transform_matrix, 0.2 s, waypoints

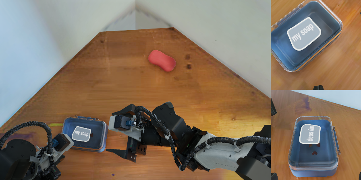R 192 57 69, 13 91 -40, 99 -15 -1, 94. L 124 192 80, 38 -44 -81, -75 -66 0, 0. Camera 48 0 823, 33 0 -94, -1 -100 0
right matrix: 0.071 0.988 0.134 0.192 0.396 -0.151 0.906 0.057 0.916 -0.012 -0.402 0.069; gripper: 0.094
left matrix: 0.538 -0.751 0.383 0.124 -0.610 -0.660 -0.438 0.192 0.582 0.002 -0.813 0.080; gripper: 0.000

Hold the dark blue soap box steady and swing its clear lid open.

left matrix: 0.541 -0.745 0.389 0.125 -0.604 -0.667 -0.436 0.193 0.585 0.001 -0.811 0.079
